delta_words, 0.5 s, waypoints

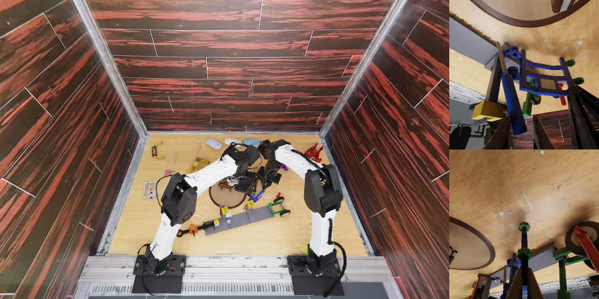R 193 824 428, -12 97 -22, 88 0 -48, 8. L 122 775 371, 41 89 -20, 51 -4 86, 22. Camera 911, 0 78 62, 100 0 0

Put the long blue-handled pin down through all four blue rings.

R right 0 close 8 L left 15 down 4 near 9 tipnear 2 tipleft 4 close 1
